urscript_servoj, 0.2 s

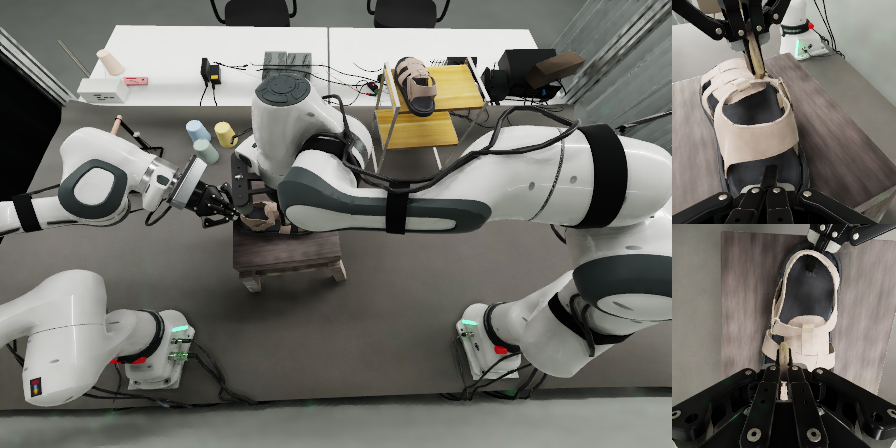R joints 42 17 27 -89 -3 111 -31, 256 100 349, -4 14 -99, 98 18 -1, 5. L joints -76 -52 51 -162 -18 141 87, 270 215 304, -20 -76 -62, -96 28 -2, 1. Camera -22 -8 932, 40 -3 -92, -2 -100 2
servoj([0.7316, 0.2945, 0.4679, -1.5521, -0.0440, 1.9415, -0.5449]) # right
rq_move(241) # right
servoj([-1.3219, -0.9008, 0.8881, -2.8253, -0.3180, 2.4544, 1.5199]) # left
rq_move(253) # left

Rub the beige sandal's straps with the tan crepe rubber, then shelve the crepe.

servoj([0.7791, 0.3931, 0.4616, -1.4157, -0.0941, 1.9057, -0.4899]) # right
rq_move(255) # right
servoj([-1.3496, -0.8383, 0.9234, -2.8348, -0.3127, 2.4881, 1.5404]) # left
rq_move(254) # left
